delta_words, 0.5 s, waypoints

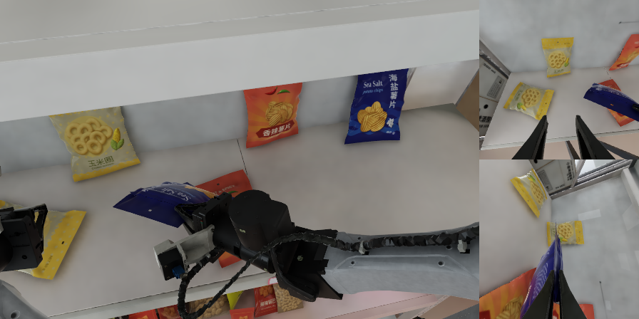R -99 496 301, -80 26 53, -6 -93 37, 8. L -299 402 240, -10 52 85, 99 0 12, 40. Camera 682, 0 76 64, 100 0 0

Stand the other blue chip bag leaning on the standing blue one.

R right 109 up 23 away 63 tipnear 10 cw 29 tipleft 19 close 4 L right 0 tipaway 0 close 1
